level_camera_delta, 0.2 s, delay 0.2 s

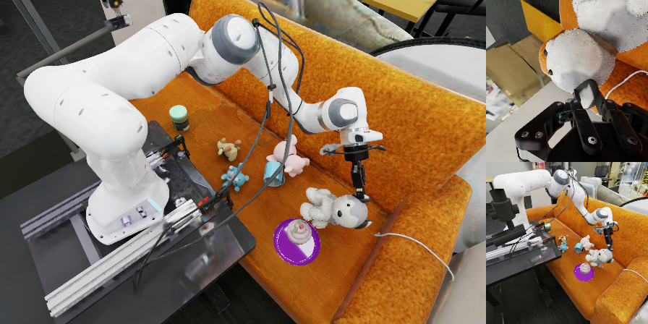R 391 796 405, 14 59 -79, 50 65 57, 27. Camera 1056, 0 83 56, 100 0 0

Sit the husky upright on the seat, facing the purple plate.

R497509516473465448473
